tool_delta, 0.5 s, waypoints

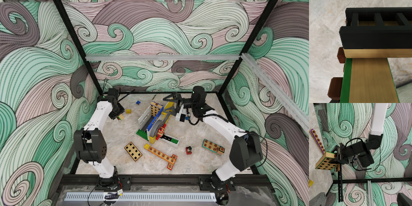R 53 532 434, -100 2 -9, -3 -100 7, 88. L -265 712 502, -9 94 32, 75 -15 65, 43. Camera 876, -1 76 65, 100 1 0

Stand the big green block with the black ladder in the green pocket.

R500500500500500500499 L437494453492468488457
